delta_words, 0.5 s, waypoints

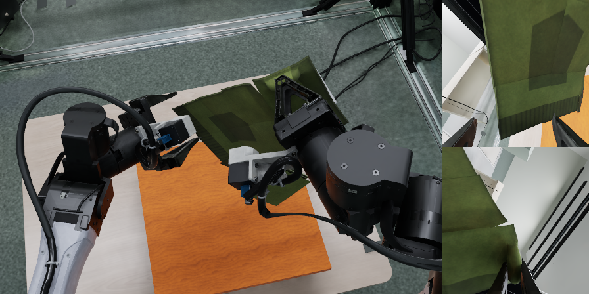R 82 494 330, -35 12 93, -48 -88 -6, 12. L -67 691 400, 73 27 63, 40 57 -71, 80. Camera 1064, 0 89 45, 100 0 0

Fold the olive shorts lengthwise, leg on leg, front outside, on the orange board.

R tipaway 0 close 12 L right 11 down 9 away 24 tipnear 1 ccw 3 tipleft 1 close 1
